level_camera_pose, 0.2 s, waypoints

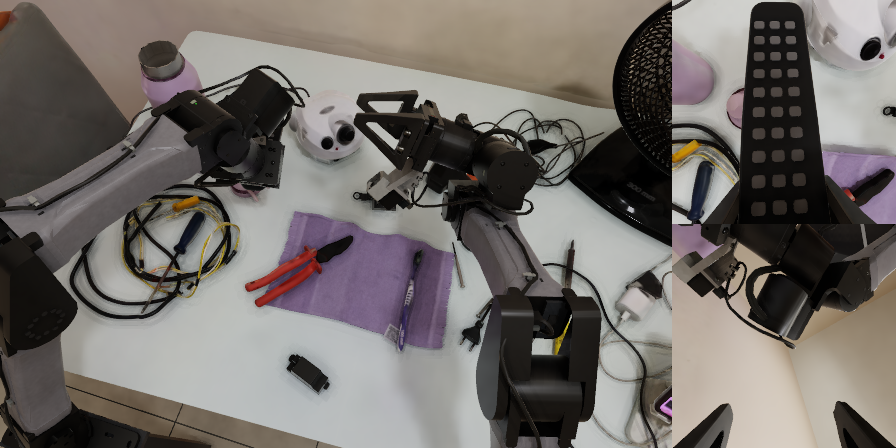R 38 445 393, -94 -25 23, -7 -51 -86, 73. L -131 629 433, 2 90 43, 99 3 -11, 53. Camera 772, 0 89 46, 100 0 0
R509611348406475523493449414073 L467657358502590543599503489053

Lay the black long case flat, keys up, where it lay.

R509611348406475523493450414074 L475669371486581557595495530013
